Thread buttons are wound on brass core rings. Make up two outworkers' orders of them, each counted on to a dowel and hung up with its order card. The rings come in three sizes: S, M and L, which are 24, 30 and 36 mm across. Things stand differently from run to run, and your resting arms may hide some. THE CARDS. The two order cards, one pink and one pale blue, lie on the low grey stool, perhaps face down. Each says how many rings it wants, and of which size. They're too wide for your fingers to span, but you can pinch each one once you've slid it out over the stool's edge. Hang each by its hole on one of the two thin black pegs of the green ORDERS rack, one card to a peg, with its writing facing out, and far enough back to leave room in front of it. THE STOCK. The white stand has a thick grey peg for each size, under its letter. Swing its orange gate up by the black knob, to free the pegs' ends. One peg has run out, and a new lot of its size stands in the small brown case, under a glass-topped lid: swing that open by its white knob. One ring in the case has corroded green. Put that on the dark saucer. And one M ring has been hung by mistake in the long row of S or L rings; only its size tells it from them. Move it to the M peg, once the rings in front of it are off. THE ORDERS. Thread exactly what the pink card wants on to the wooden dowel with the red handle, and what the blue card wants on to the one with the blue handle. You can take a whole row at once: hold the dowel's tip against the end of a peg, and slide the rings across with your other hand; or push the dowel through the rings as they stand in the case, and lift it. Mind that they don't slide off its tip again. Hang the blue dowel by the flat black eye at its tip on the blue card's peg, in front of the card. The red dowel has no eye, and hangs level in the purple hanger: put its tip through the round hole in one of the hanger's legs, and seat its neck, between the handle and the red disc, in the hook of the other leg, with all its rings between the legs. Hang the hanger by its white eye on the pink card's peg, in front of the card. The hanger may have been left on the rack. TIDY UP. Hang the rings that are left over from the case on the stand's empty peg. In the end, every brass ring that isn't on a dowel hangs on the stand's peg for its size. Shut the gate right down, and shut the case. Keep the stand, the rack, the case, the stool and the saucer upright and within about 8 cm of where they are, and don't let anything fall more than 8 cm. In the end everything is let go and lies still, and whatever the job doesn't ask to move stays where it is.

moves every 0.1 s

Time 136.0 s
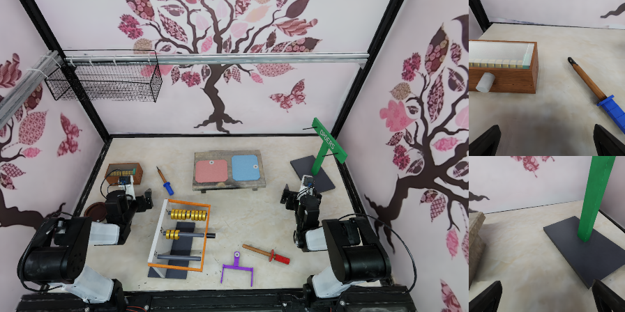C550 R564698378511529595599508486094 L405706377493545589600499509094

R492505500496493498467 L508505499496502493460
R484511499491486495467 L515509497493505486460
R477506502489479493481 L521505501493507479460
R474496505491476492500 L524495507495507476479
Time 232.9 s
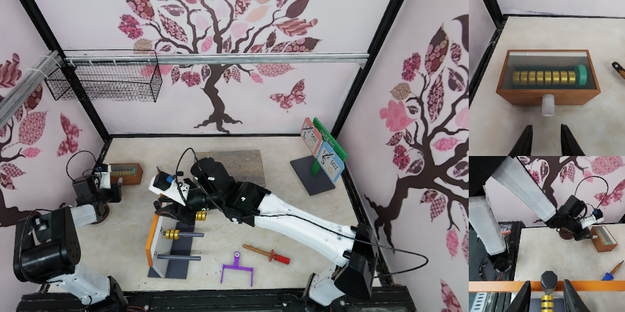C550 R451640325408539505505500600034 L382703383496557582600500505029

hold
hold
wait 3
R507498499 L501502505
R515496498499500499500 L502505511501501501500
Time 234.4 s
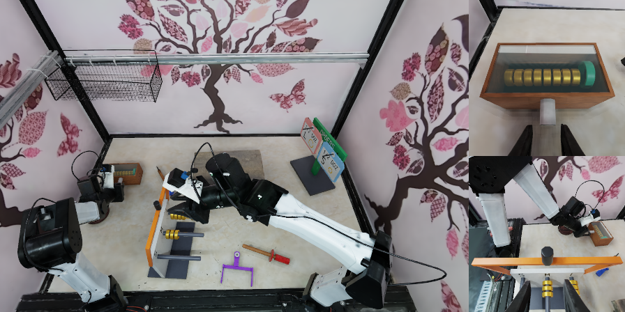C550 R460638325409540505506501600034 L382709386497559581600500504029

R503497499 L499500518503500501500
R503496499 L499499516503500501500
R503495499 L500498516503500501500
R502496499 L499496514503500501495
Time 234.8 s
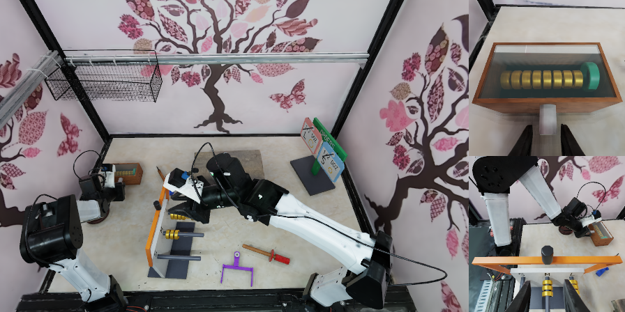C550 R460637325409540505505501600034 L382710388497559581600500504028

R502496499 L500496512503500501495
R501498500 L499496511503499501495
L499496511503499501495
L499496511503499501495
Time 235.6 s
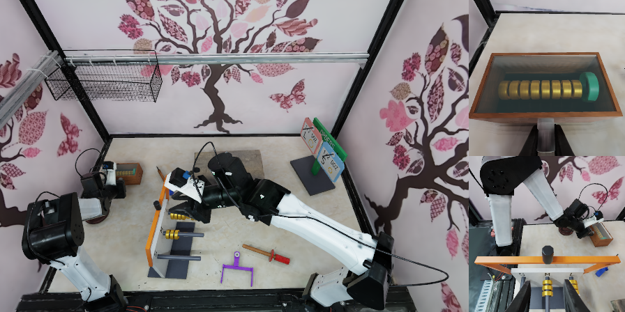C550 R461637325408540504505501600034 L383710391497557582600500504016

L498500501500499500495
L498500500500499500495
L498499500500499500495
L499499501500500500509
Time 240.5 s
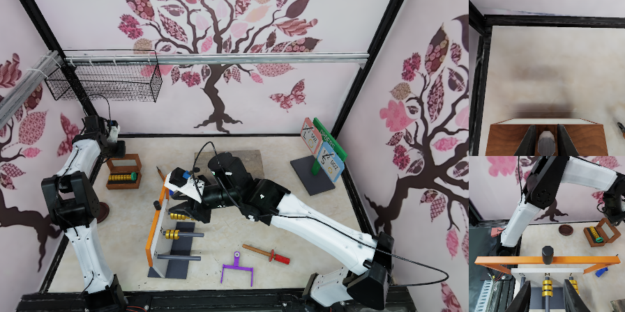C550 R461637325408540504505500600034 L380693418497583555600501504027

L502516487492500499512
L503513487493500499500
L504512488493500499500
L504511488494500499500
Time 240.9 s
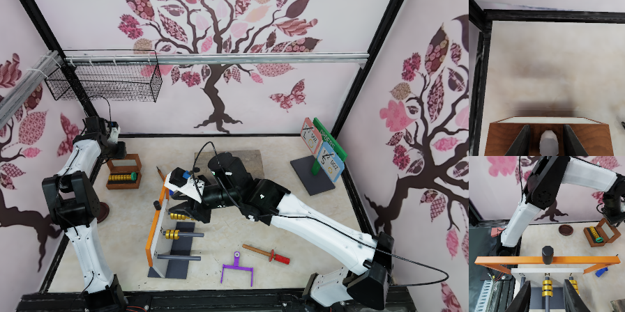C550 R461637325408540504505500600034 L380695417496585553600501505033

L504511489494501499500
L504509492495501499500
L503508493496501499500
L503508493496500499500
L503508493496500499500
L503508493496500499500
L503508493496500499500
L503508493496500499500
L503508493496500499500
L503503487495500498500
L502498480494500498500
L504489475493504499500
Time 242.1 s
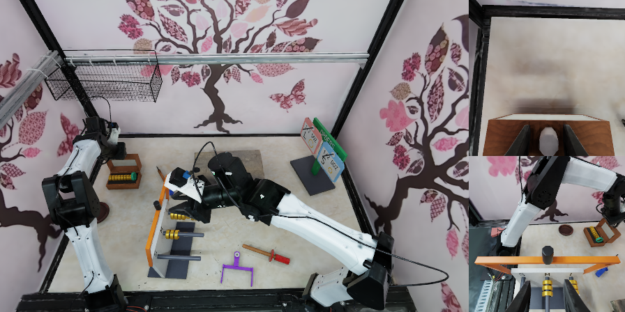C550 R461637325408540504505500600034 L380695415497586551600501505033

L505480471494507501500
L506480472494514504514
L506480478496520506514
L507483485498525507508
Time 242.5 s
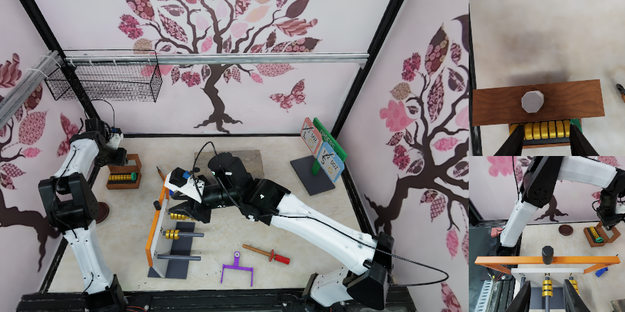C550 R461637325408540504505500600034 L383696405501592539600502493046

L508479495502527507500
L507476501504529508500
L507475504505529508500
L507474507507530508500
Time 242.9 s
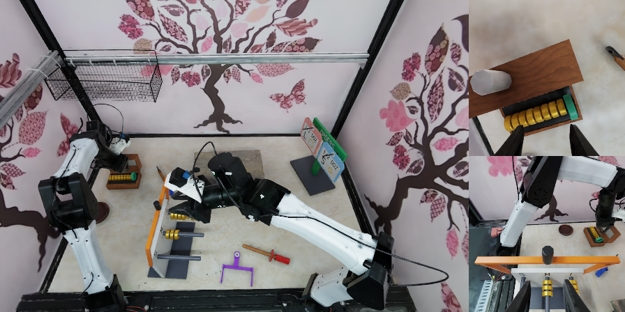C550 R461637325408540504505500600034 L386696399505596529594505467046

L507476509507530508500
L507480509506529507500
L506481510505529507500
L506484511505529507500
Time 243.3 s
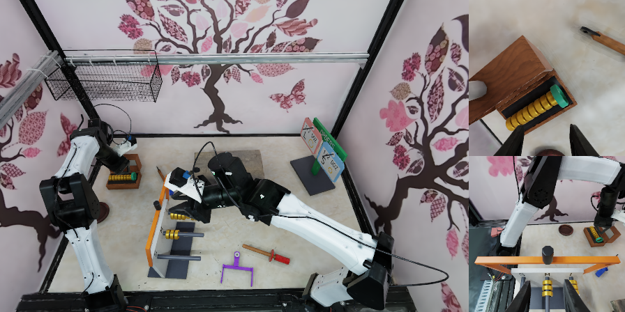C550 R461637325408540504505500600034 L389695397507597524581508443046

L505489509504529507500
L504491508503529507500
L503491509503529508500
L501491510503529508500
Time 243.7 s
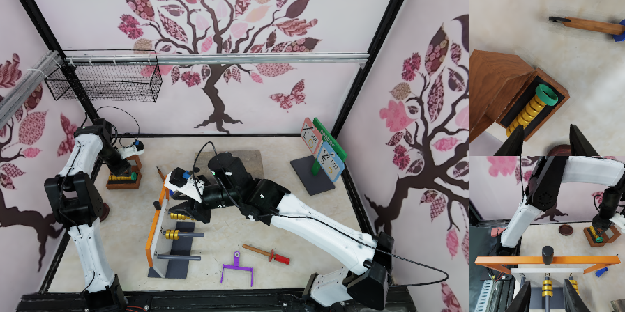C550 R461637325408540504505500600034 L392696395509598516562507422046

L501492510503529509500
L499493510503528508500
L498493510502528508500
L497494511502528508500
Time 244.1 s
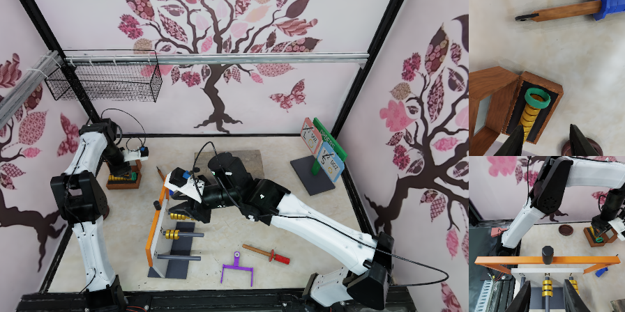C550 R461637325408540504505500600034 L393697394507599508539505408046

L497495511502528509500
L498497511502527508500
L498497513503526508500
L497500516505519506500
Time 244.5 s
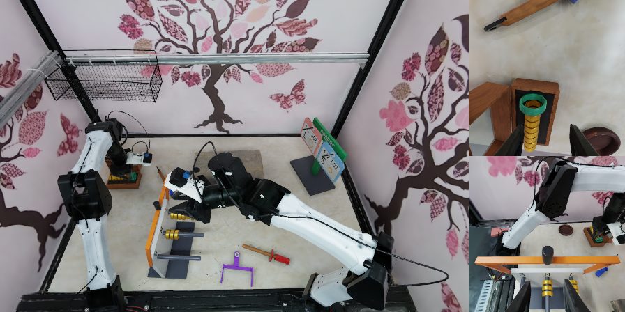C550 R461637325408540504505500600034 L394699393503600502514502401046

L496502516506513504500
L495502517507507503500
L496504518508505502500
L496506518508503502500
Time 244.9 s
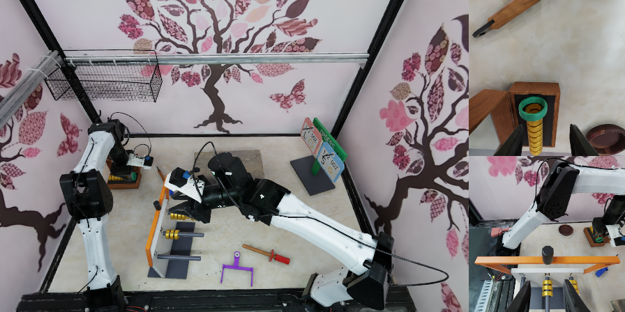C550 R461637325408540504505500600034 L394701394501600501506501400046

L497507518507503501500
L497502519508502501500
L497501518508501501500
L497500515507501501500
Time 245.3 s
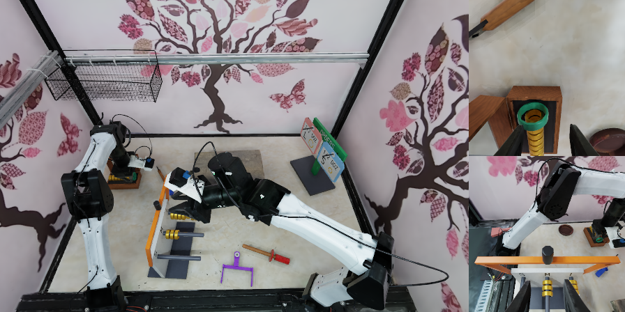C550 R461637325408540504505500600034 L394704394501600501505501400046

L497499514507501501500
L497497515507501501500
L497496516507501501500
L497495515507501501500
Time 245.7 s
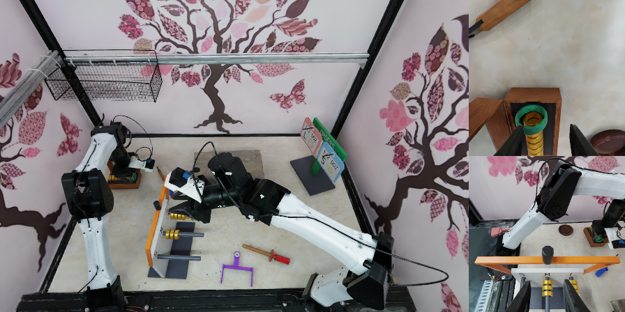C550 R461637325408540504505500600034 L394704394500600501504501400046

L497495515507500501500
L497495514507500500500
L497495512506500500500
L498496508504500500500
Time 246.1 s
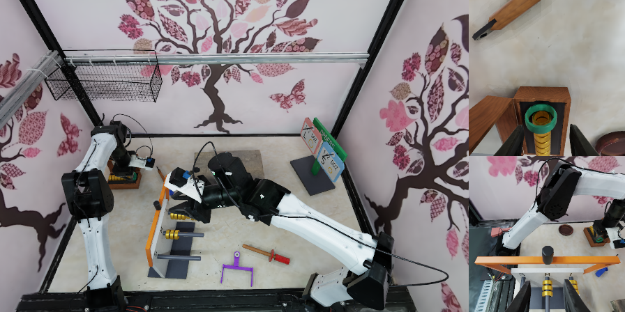C550 R461637325408540504505500600034 L394704397500600505504505400046

L498496505
L499496503
L499497502
hold
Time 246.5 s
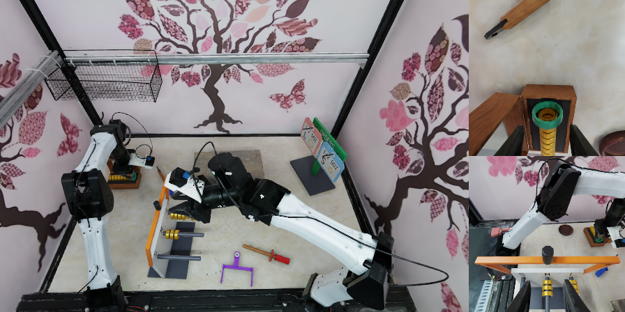C550 R461637325408540504505500600034 L394703398499600507503507400046

hold
L501502498
L501502498
L501502498
L501502498
L501502498
L501501498
L501501498
L501501498
L500501498
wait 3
L500503501501500500500
L499506504
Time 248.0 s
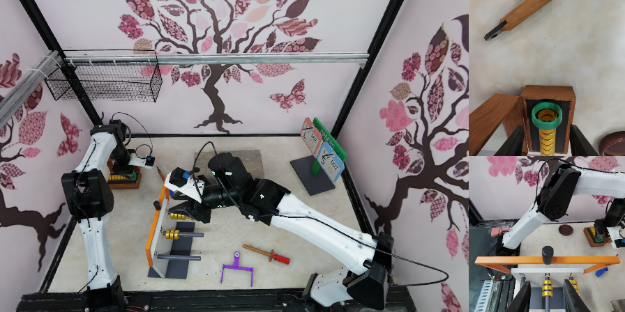C550 R461637325408540504505500600034 L394704398500600506503506400047

L499510504
L498510505
L498511504
L498510504
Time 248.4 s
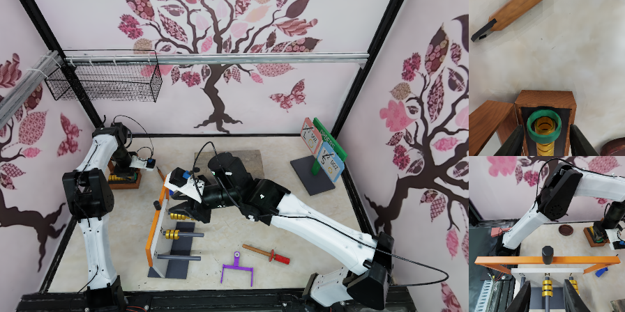C550 R461637325408540504505500600034 L394707397500600505503505400047

L498508505
L498507506
L498506504
L499505503501499501500
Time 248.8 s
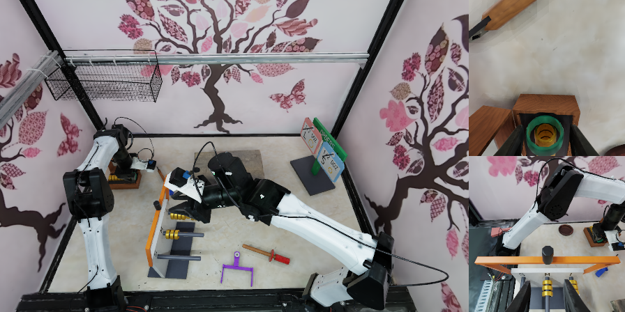C550 R461637325408540504505500600034 L394709398500600506503506400047

L499503502
L499500503
L498500503
L498500503
L498500503
L498500503
L498500503
L498500502
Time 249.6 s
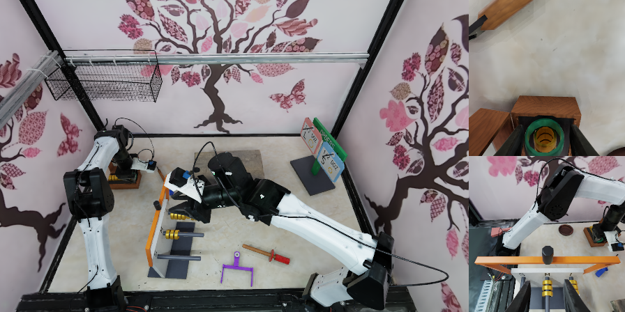C550 R461637325408540504505500600034 L394710398500600506503506400047

L498499502
hold
hold
hold
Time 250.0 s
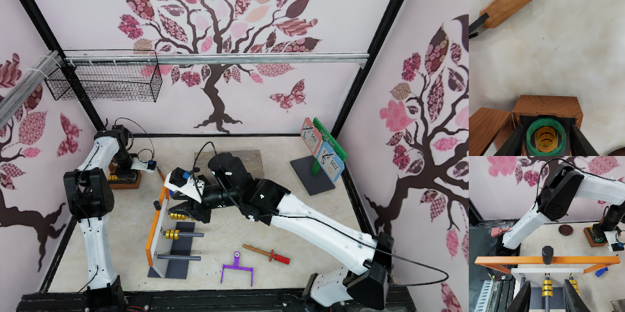C550 R461637325408540504505500600034 L394710398500600506504506400047

L500499500501500500495
L500499500501500500495
L500499500501500500490
L500499498500500500490
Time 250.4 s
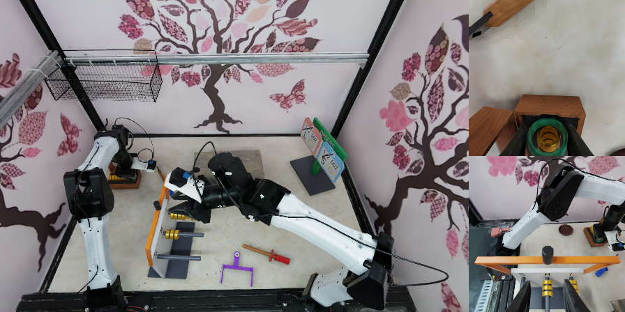C550 R461637325408540504505500600034 L394710399499600507504507400038

L501500498500500499490
L501499499500500500490
L501499499500500500495
L500499499500500500495
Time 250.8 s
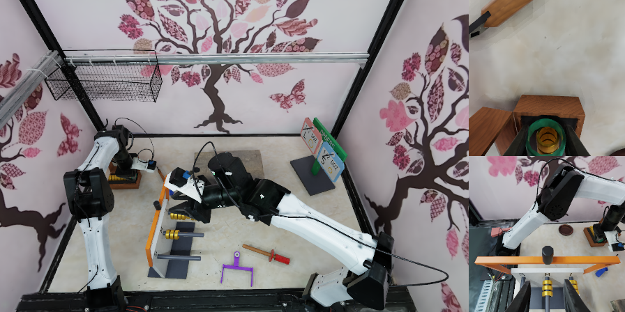C550 R461637325408540504505500600034 L394710398499600507504507400035

L500497496499500499495
L501494495498500499505
L502486493497500499500
L502479491496500499500
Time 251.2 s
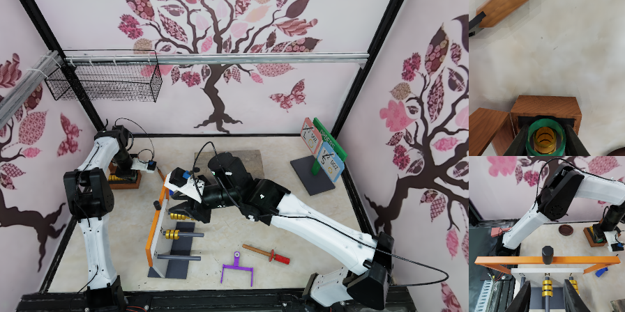C550 R461637325408540504505500600034 L394710397500600505504505400035

L499471493
L495465496501499500500
L484471495505498500500
L474477494509496501500
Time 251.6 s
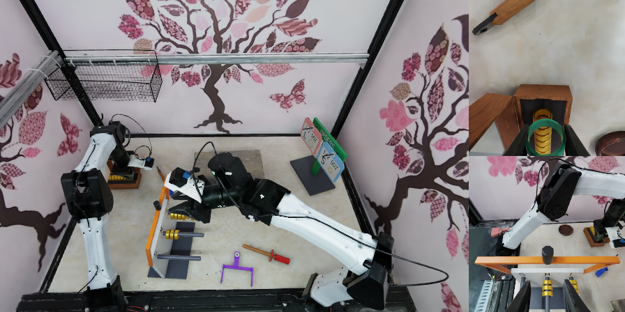C550 R461637325408540504505500600034 L392705396500600504506504400035

L469482483508495501500
L470484478508496501500
L474488475506497500500
L482491482505499500500
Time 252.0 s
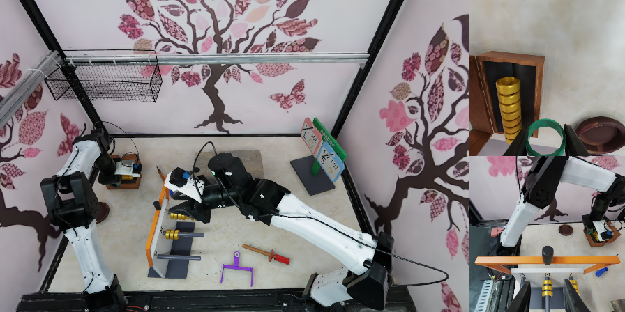C550 R461637325408540504505500600034 L383704385499600505514505401035

L482493482505499500500
L481495480504498500500
L478495473503497499500
L480492480504498500500
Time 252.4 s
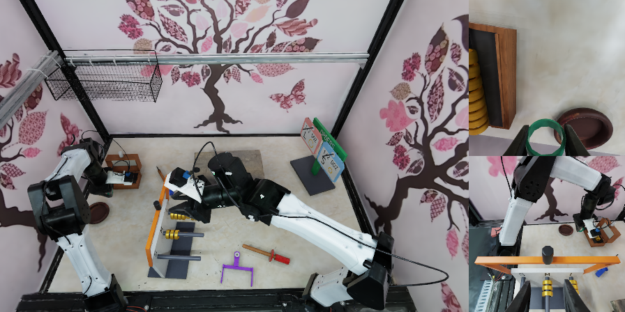C550 R461637325408540504505500600034 L376706375499600504520504402035

L480493480505498500500
L482494481505499500500
L482495480504499499500
L483494484504499499500
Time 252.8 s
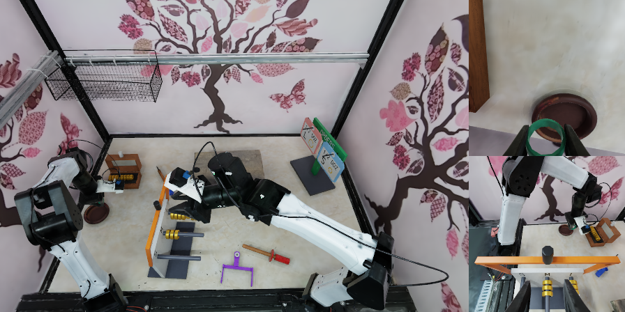C550 R461637325408540504505500600034 L370708366499600504525504403035

L486493489504500500500
L493492496504502500500
L495492497504502500500
L495492497503502500500
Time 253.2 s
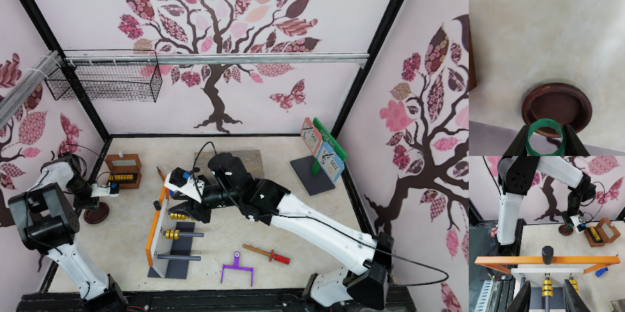C550 R461637325408540504505500600035 L367708363499600504527504404035

L495492495503501499500
L494492495
L495492496503501499500
L496492496
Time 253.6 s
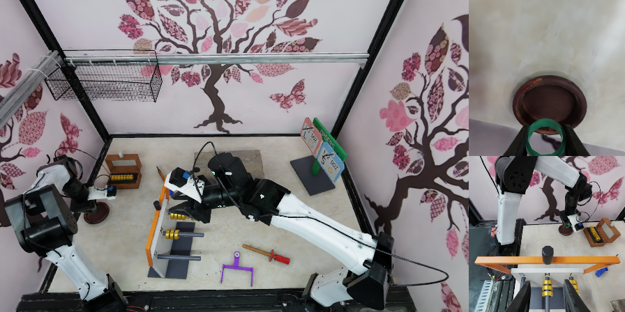C550 R461637325408540504505500600035 L365709360499600504528504404035

L496492497503501499500
L498491499503501500500
L499491501503501500500
L500491503503502500500
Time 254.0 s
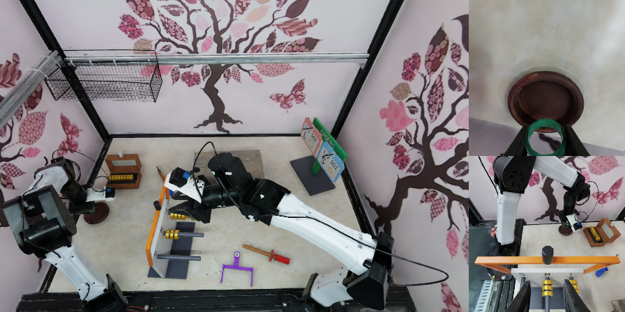C550 R461637325408540504505500600035 L364709359499600504529504404035

L500491503503502500500
L500491503503502500500
L500491503503502500500
L501492502502502499500
L501494502
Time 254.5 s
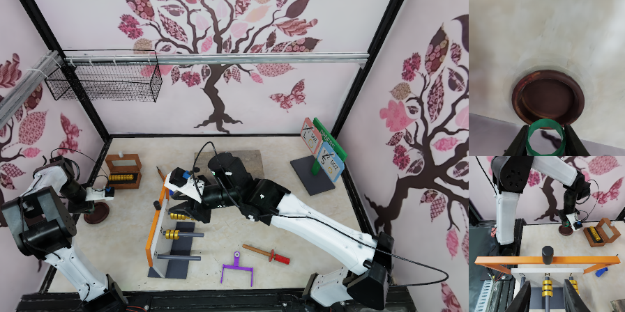C550 R461637325408540504505500600035 L365708359499600506528506404035

L500497501
L500497501
L499497502
L499497502
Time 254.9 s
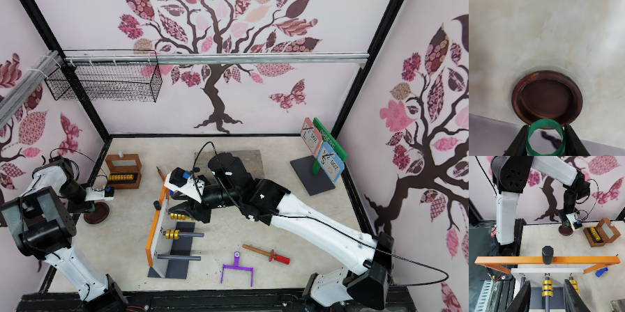C550 R461637325408540504505500600035 L365707359500600506527506404035

L499498502
hold
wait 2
L499504502501500501500
L498507505
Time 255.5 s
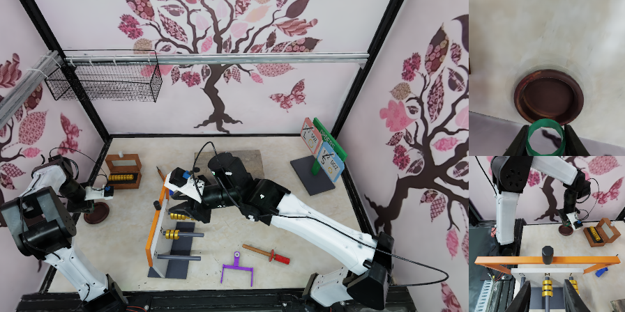C550 R461637325408540504505500600035 L365707360500600506527506404035

L499512504
L501516503
L502519501
L504522498
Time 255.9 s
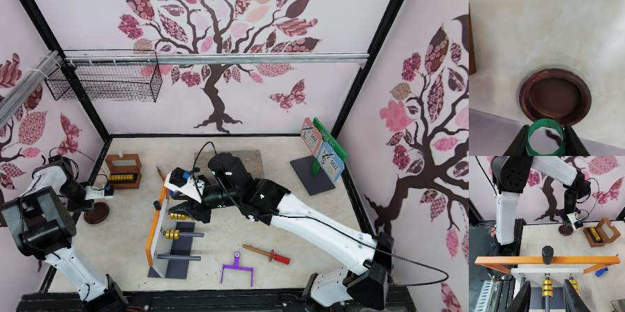C550 R461637325408540504505500600035 L364707361498600509527509404035

L504522498
L504523498
L503523498
L504522496497500498500
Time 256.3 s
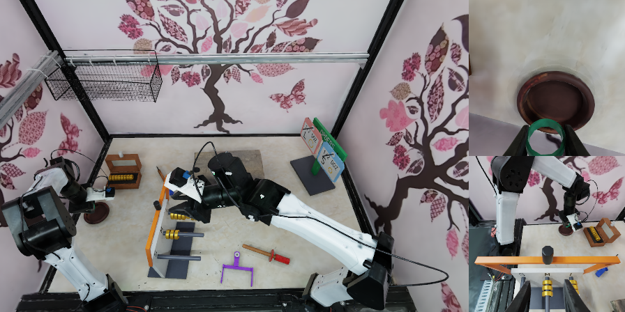C550 R461637325408540504505500600035 L364710361498600510527510404035

L505521495496500498500
L505519495497500498514
L506518495497500498513
L505517495497500498509
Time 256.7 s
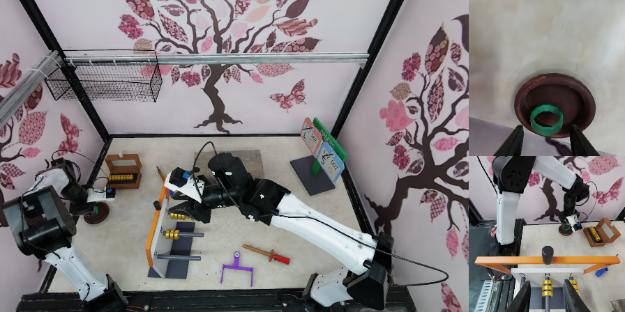C550 R461637325408540504505500600035 L364711361498600509527509404047

L505516496497500498500
L505515496497500498500
L505515495497500498500
L504514496497500498500
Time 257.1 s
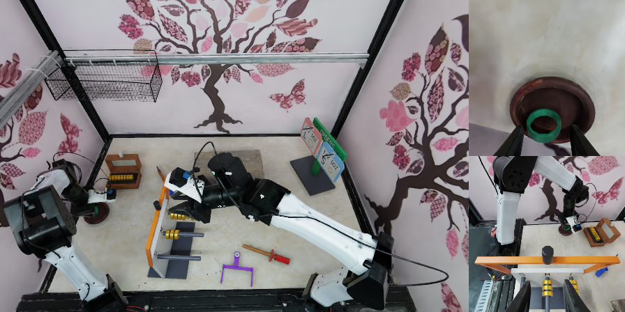C550 R461637325408540504505500600035 L364713360499600508527508404047

L503509498
L502504500
hold
hold
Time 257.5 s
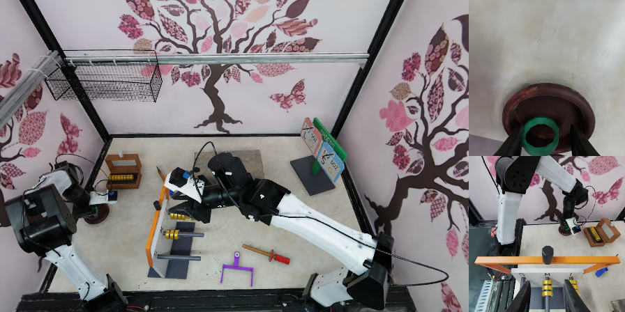C550 R461637325408540504505500600035 L365715360500600506527506404047

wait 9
L503493495498500499500
L505486491496500498500
L505477498497501498500
L504467509500502498500
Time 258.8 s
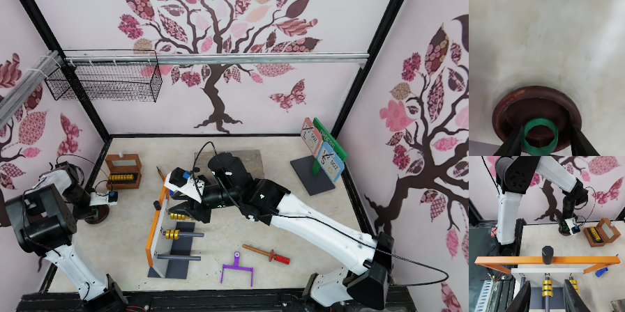C550 R461637325408540504505500600035 L367713358503600502527502404047

L502464528504505499495
L503469538505507499495
L505479540503509498490
L506490539501510497492
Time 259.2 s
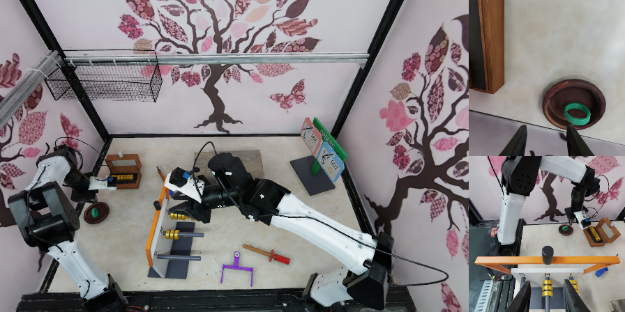C550 R461637325408540504505500600035 L367703371502600510521509403039

L506493538500510496495
L506492540501511496500
L505493528501508497500
L506494526501508498500
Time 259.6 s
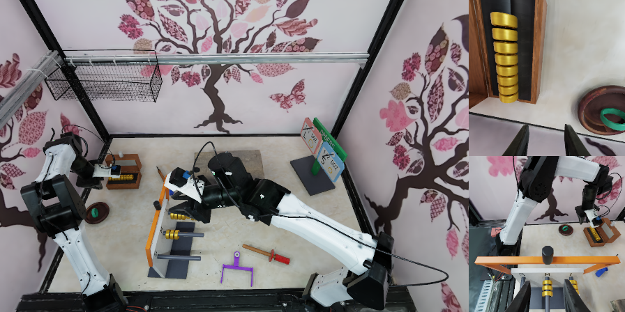C550 R461637325408540504505500600035 L368701383505599512514511402036

L506496523500508498500
L504496528501508498500
L504498526501508498500
L504499514500506498500
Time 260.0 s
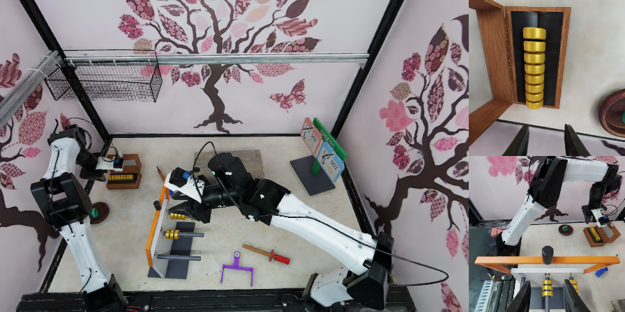C550 R461637325408540504505500600035 L369700392507599514508513401036

L502503509500505499500
L501507506500504499500
L500508509501503500500
L499509511502503500500
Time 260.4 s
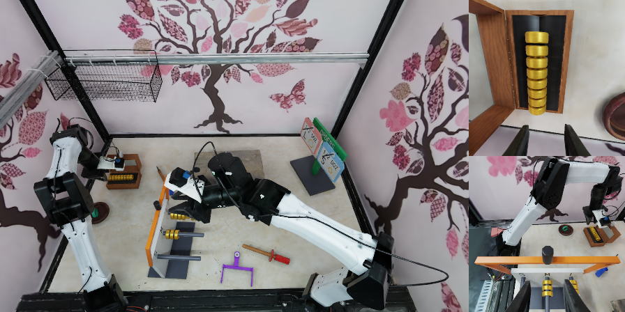C550 R461637325408540504505500600035 L370702393509599512507512401036

L499508512503503501500
L498507514504503501500
L498505513503503501500
L498507509502502501500
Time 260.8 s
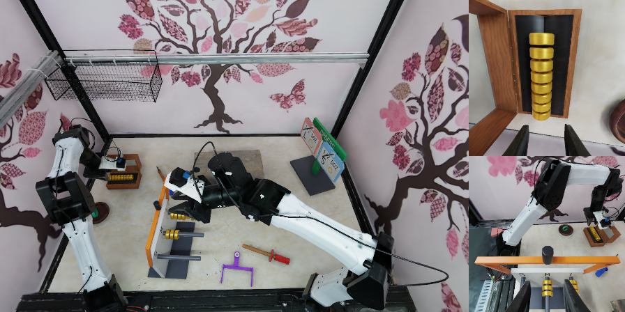C550 R461637325408540504505500600035 L370703395508599513506513401036

L499507507501502500500
L499504506
L499504505
L499504505
L499503505
L499503505
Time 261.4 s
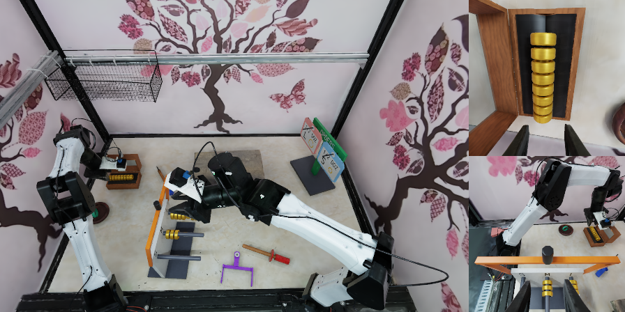C550 R461637325408540504505500600035 L370704395508599513506513401036

L499503505
L499502504
L499499504
L499497503
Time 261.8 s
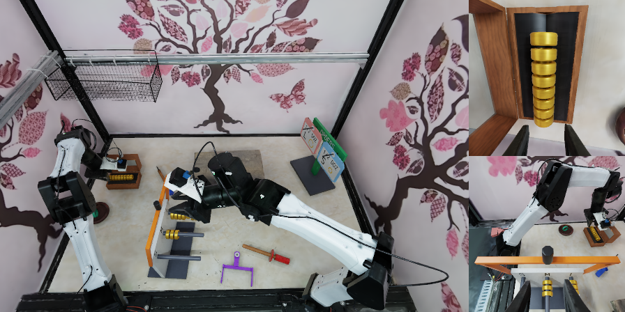C550 R461637325408540504505500600035 L370705396509599514505513401036

L499498502
hold
hold
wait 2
L500503501500500501500
